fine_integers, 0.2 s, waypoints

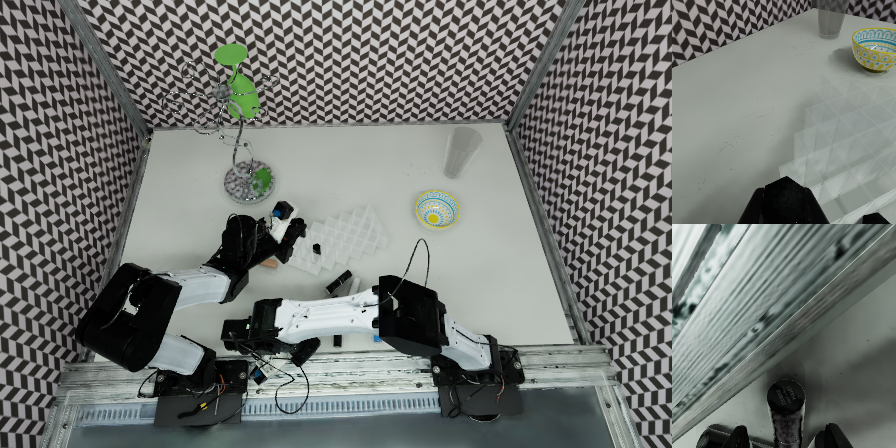R 70 81 34, 19 -18 -96, 73 68 2, 42. L 320 87 115, 66 -68 -33, -73 -69 -3, 19. Camera -155 16 933, 50 -2 -86, -3 -100 0
6961,8085,3375,11546,26459,-1335,4160,31973,8691,11470,20654,-9193,14860,1913

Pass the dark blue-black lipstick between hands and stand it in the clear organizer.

6854,8253,2872,11473,26538,-1386,4254,32414,8803,10976,20930,-8913,14853,720
